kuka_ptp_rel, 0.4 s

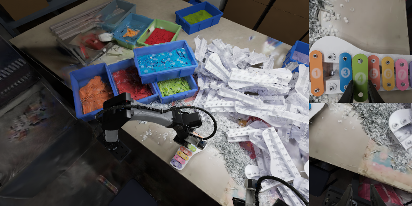R joints -4 45 48 -72 -11 -26, 161 -290 146, 36 16 -92, 40 -91 0, 29. L joints -44 104 71 -35 22 40, 250 -18 64, -1 -50 -87, -100 -3 3, 23. Camera -8 -3 823, 39 32 -87, 64 -77 0

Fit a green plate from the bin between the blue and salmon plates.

R: GRIP(28.2)
L: PTP_REL {A1 0.06, A2 -0.07, A3 0.12, A4 -0.43, A5 0.04, A6 0.10}
L: GRIP(18.0)
